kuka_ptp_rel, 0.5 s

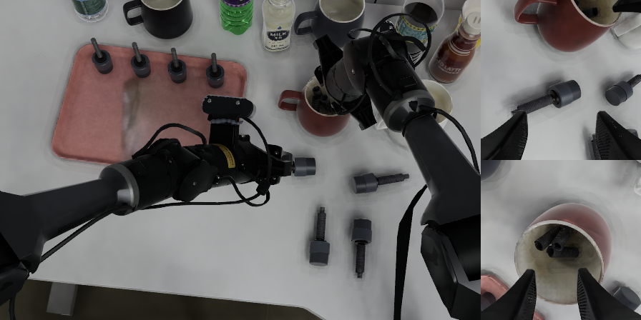R joints 21 120 -97 -2 55 76, 450 -121 117, 27 11 -96, -76 -58 -28, 29. L joints -44 106 -63 -17 10 -23, 332 -33 106, 41 -51 -76, -21 -86 47, 51. Camera 21 -26 950, 34 4 -94, 12 -99 0

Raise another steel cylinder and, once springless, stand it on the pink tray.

R: PTP_REL {A1 -0.06, A2 0.00, A3 -0.02, A4 0.02, A5 0.00, A6 -0.07}
R: GRIP(29.4)
L: PTP_REL {A1 -21.43, A2 21.56, A3 -37.81, A4 27.42, A5 42.27, A6 -42.56}
L: GRIP(52.3)
